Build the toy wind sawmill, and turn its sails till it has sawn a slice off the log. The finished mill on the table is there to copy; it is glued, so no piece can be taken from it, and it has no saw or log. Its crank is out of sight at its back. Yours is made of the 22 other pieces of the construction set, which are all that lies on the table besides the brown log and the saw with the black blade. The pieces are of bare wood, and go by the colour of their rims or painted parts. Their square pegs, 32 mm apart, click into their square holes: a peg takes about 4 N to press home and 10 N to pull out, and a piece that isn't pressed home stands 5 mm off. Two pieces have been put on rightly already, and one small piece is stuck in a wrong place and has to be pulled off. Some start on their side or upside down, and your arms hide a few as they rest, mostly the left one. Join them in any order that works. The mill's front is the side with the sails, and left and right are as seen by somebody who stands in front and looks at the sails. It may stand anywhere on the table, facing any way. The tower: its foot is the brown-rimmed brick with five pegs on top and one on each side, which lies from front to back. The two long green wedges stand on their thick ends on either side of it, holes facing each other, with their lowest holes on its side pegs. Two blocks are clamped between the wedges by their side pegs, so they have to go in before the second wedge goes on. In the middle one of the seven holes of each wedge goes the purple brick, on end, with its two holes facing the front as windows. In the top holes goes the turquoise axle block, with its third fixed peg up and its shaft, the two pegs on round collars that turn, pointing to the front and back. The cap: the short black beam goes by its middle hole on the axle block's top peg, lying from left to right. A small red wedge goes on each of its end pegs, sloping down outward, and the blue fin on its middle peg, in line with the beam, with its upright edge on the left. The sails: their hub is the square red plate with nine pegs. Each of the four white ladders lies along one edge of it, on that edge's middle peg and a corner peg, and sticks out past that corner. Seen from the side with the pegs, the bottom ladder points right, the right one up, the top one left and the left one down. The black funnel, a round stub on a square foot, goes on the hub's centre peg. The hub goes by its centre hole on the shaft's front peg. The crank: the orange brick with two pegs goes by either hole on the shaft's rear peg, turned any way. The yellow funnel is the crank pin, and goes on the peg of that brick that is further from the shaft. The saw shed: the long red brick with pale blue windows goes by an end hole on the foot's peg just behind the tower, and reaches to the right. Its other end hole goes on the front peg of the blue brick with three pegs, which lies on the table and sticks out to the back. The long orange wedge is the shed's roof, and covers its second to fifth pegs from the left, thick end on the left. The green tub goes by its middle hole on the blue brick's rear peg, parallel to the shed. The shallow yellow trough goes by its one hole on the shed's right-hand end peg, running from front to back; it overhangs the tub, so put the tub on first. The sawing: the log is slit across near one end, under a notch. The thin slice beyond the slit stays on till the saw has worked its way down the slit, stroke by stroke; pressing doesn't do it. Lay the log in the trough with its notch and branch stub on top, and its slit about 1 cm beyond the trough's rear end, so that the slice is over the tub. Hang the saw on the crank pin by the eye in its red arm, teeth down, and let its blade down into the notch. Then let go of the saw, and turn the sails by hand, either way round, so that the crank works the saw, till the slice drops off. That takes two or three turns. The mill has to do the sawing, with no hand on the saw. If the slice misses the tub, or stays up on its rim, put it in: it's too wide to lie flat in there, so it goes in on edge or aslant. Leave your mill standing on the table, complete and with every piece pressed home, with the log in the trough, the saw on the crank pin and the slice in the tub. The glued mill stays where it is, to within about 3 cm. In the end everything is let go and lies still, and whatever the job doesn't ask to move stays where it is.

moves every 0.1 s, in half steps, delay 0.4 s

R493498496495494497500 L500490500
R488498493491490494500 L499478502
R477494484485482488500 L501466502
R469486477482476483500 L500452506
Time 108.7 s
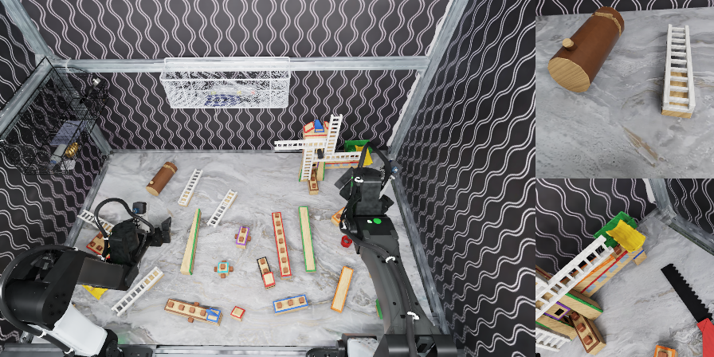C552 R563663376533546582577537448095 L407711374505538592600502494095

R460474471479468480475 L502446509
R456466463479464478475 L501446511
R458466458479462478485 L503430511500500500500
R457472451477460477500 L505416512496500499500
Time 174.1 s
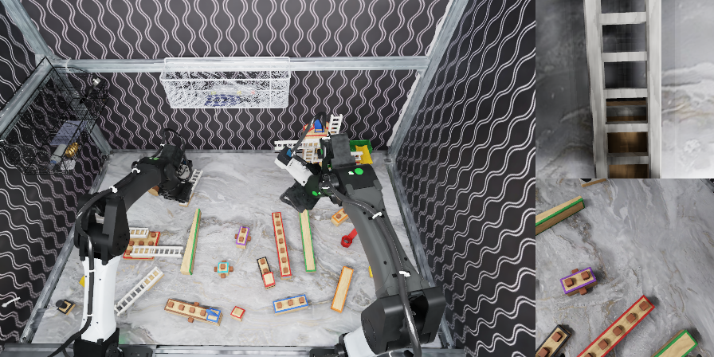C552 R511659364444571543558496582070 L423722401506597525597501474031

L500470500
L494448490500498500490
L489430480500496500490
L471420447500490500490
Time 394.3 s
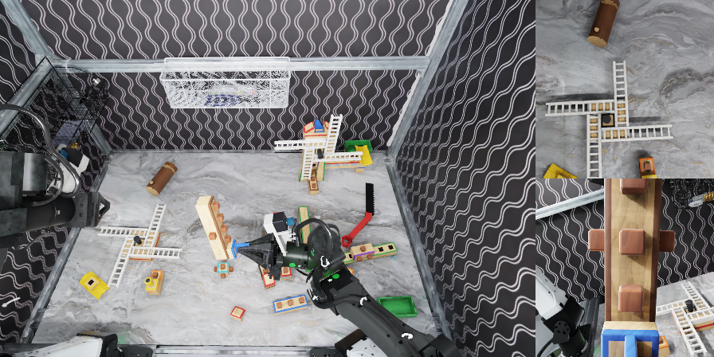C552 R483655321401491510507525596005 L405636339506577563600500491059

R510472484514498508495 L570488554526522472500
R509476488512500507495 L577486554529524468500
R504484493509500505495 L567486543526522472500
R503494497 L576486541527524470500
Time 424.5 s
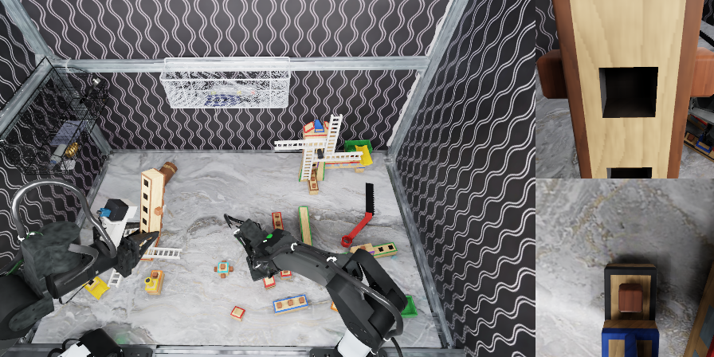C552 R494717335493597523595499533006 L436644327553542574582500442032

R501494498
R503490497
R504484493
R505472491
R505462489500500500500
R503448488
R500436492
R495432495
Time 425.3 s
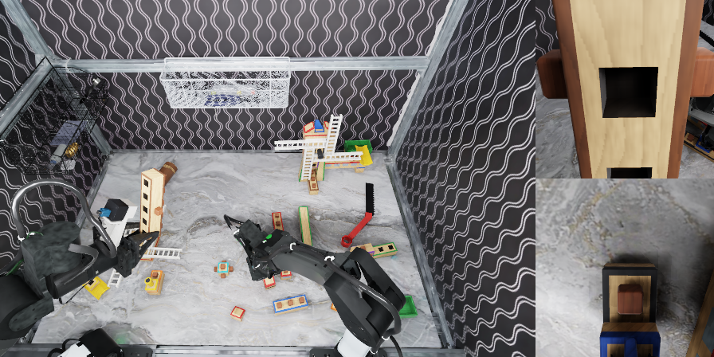C552 R494718335494597522594498533020 L436644327553542574582500442032

R493432496505500505500
R495448497505500503500
R495464497
R494474498
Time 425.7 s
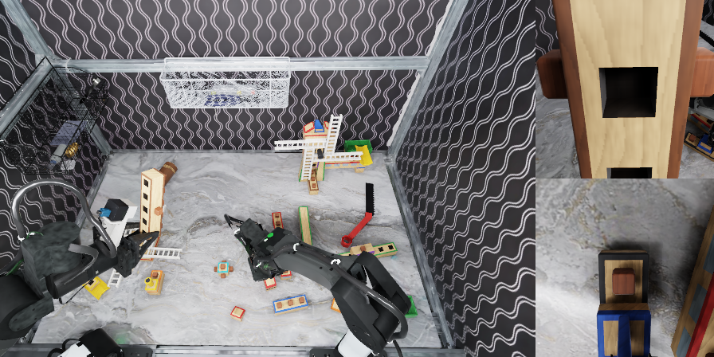C552 R496714333495598520595498532020 L436644327553542574582500442032

R493476502
R492476506505500503500
R492476506505498505500
R492478506505498505500
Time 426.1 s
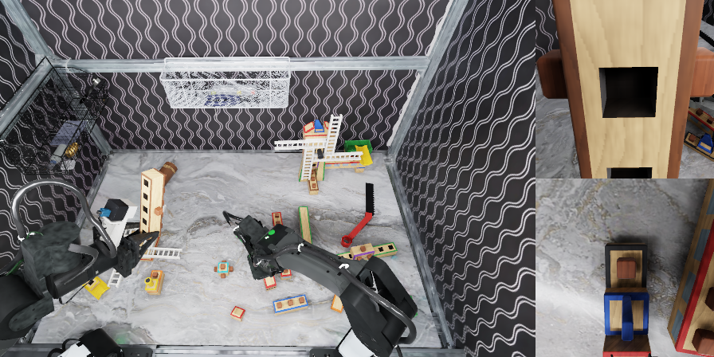C552 R496710332495598521595498532020 L436644327553542574582500442032

R495484505
R497492503
hold
hold
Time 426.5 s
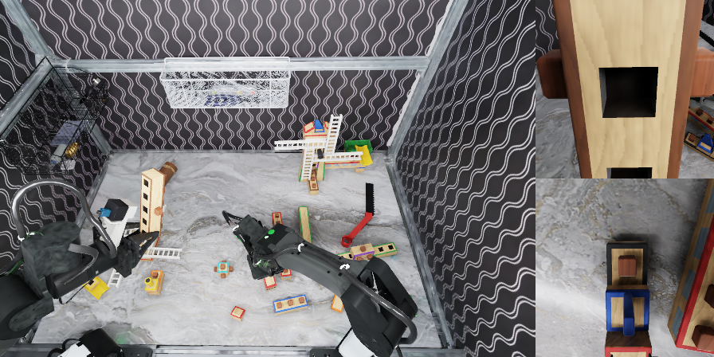C552 R495708332495598521595498532020 L436644327553542574582500442032

hold
R501488498502496499500
R501474496505492497500
R503468495511480497500
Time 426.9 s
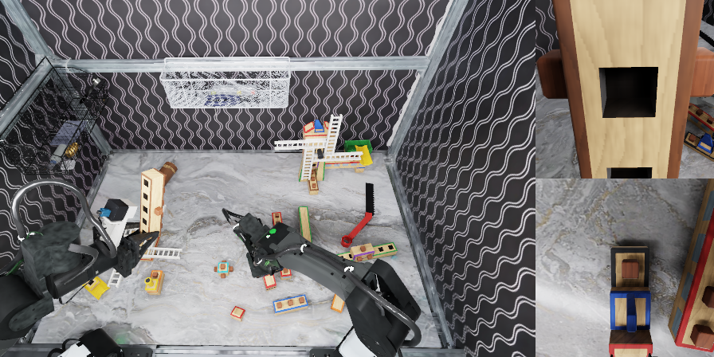C552 R495706333493597522595499532020 L436644327553542574582500442032

R503468497516468494500
R507474496521460491500
R510484494523456485500
R512492495523454483500
R514496495524454481500
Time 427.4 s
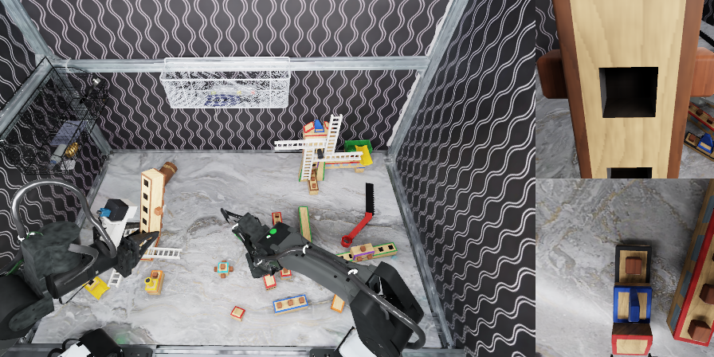C552 R494703332492597525593498537020 L436644327553542574582500442032

R513496499526454482540
R510494501527454483540
R508492502527454483525
R508492502530454481500
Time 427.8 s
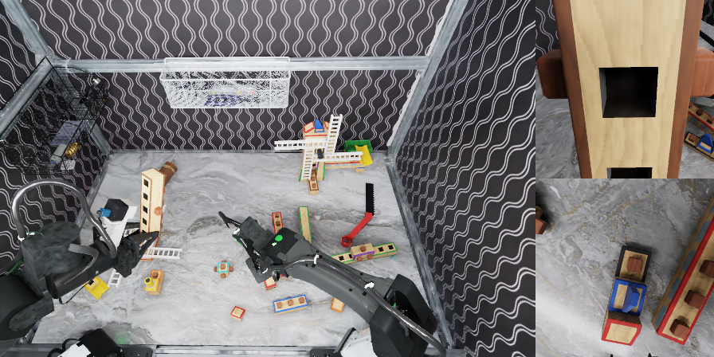C552 R495698330490594533582490556020 L436644327553542574582500442032

R505492503530454481500
R508492502530454479500
R507492504530456479500
R505492503531458477500
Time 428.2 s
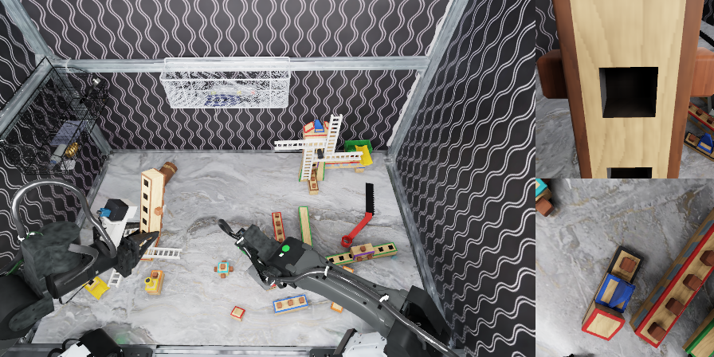C552 R497696328488590541567476571061 L436644327553542574582500442032

R505492503531458477500
R505492503531458477500
R507492504531460475500
R507490504531460475500
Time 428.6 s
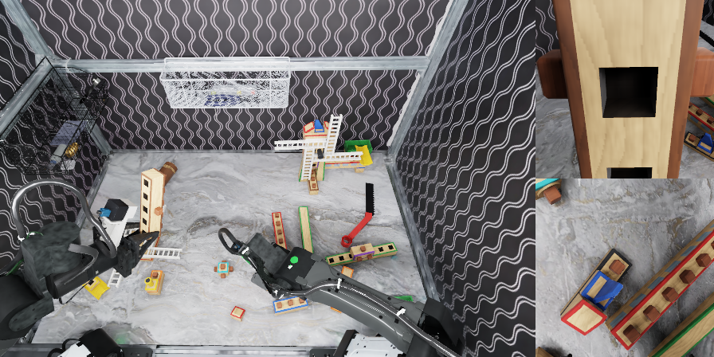C552 R498693327485585550546461580062 L436644327553542574582500442032

R505490503532462473500
R507490504534462474500
R508492502534464474500
R508492502534464472500
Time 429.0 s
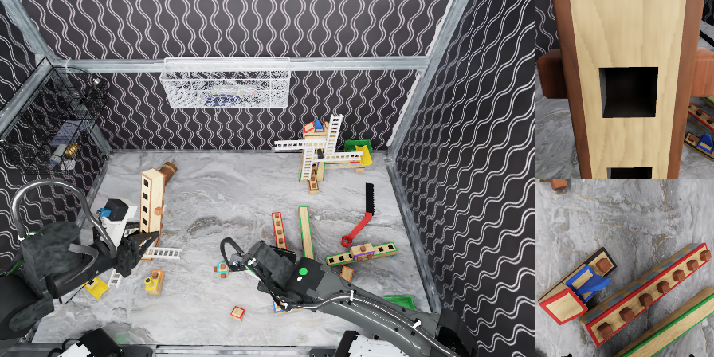C552 R500691326482580557527448581062 L436644327553542574582500442032

R505490503534466472500
R505490503535466470500
R507490504535468470500
R508490502535468468500
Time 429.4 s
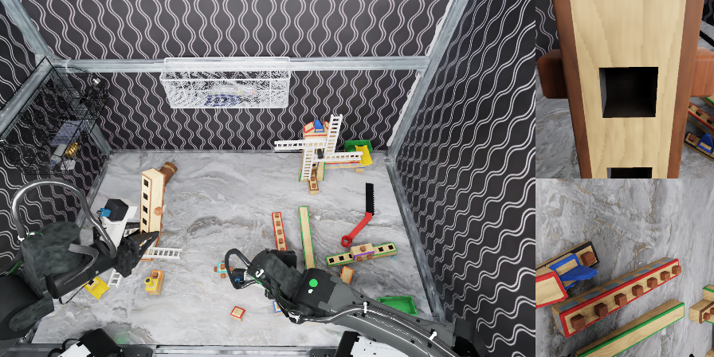C552 R502689325478572566501433574062 L436644327553542574582500442032

R510490503535470468500
R510492503535472468500
R509494505533476469500 L500500500
R507494506532478473500
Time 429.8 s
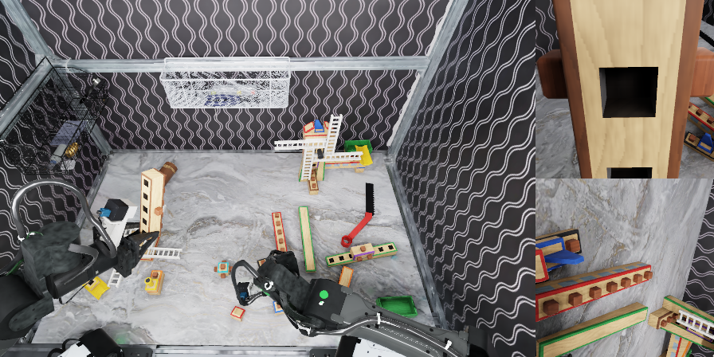C552 R504687325476565572481424563062 L436644327553542574582500442032

R500502515524484480500
R494510523519490484500
R492512521513496491500 L514504508497506505490
R493508517509498496500 L526508519494512509490
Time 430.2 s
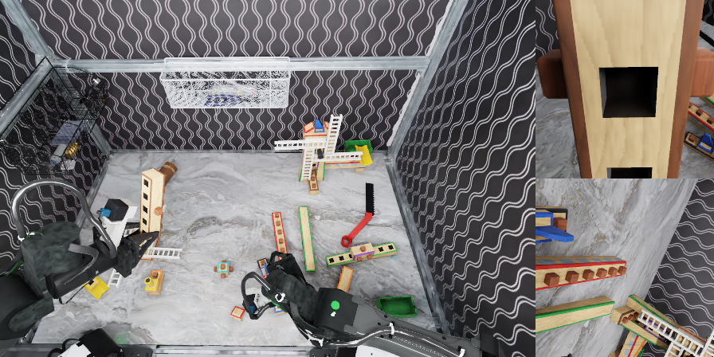C552 R506684324473557577461420546062 L436644327553542574582500442032

R497508512 L546516535487520517490
R497510510 L560518547484530521490
R498512508 L566524547482536522490
R500514508 L566532540480538521490
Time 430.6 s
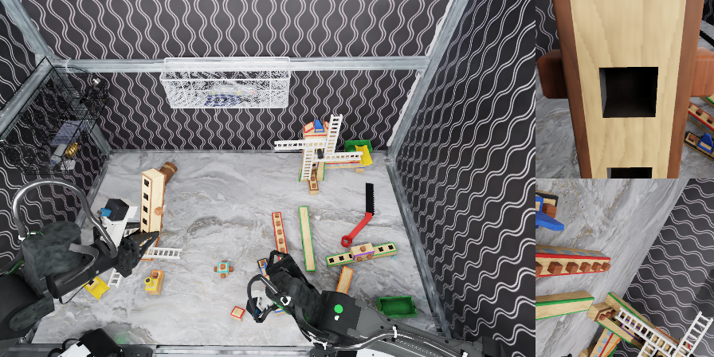C552 R507684325471552580451420534062 L436644328552542574582500442032

R500510506 L551526520483532516490
R500504506 L546526512484534512490
L548528515482536512490
L542526513483532510490
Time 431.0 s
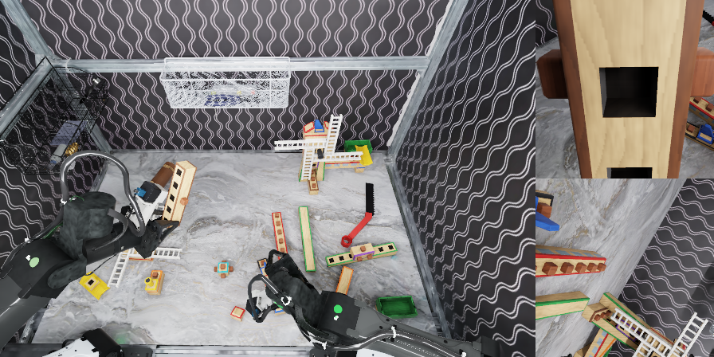C552 R506683326470551581450419532062 L444648336554554565576502435032

L548544513478534511490
L548552505477536510490
L541538501480532507490
L546544500477534508490
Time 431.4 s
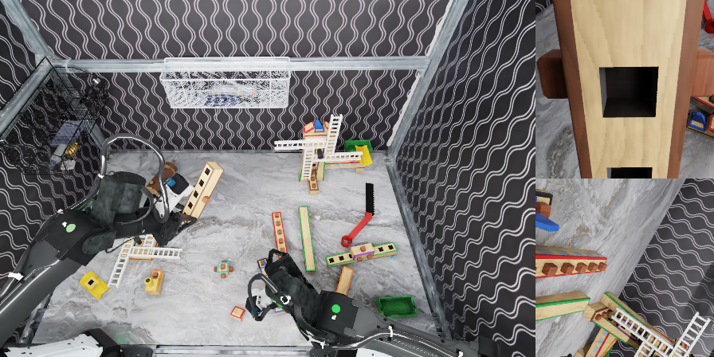C552 R506685327471550582451419532062 L454654344558565549564500423032

L550550493475536508490
L544542491478532506490
L546554481474534505490
L549558472471536507490
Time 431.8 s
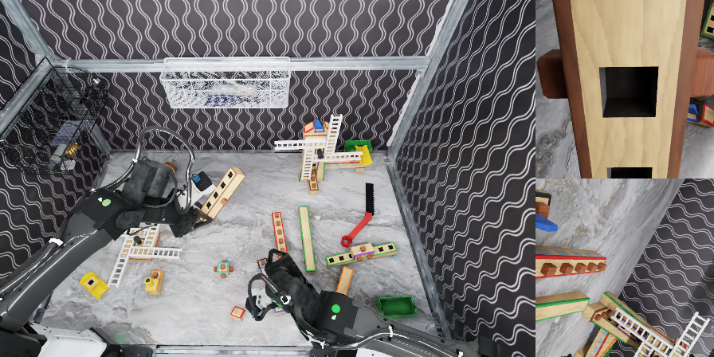C552 R506684327471550582451419532062 L461663348560573534553496416032

L546546469474534503490
L547552463472534505490
L547558455469536506490
L543548456472534505490
